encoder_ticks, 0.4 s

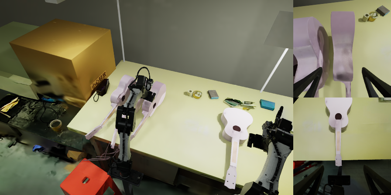R joints -14 78 97 -85 -7 -12, 271 -348 298, 43 2 -90, -1 -100 -2, 94. L joints 9 109 100 -43 12 15, 504 340 202, 62 -12 -77, -18 -98 1, 93. Camera -387 12 1136, 66 25 -71, 36 -93 0
1892,2933,3152,1082,1972,1917,94,2145,3288,3183,1561,2189,2214,93

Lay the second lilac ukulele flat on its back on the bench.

1892,2933,3152,1082,1972,1917,94,2120,3416,3224,1658,2172,2181,94
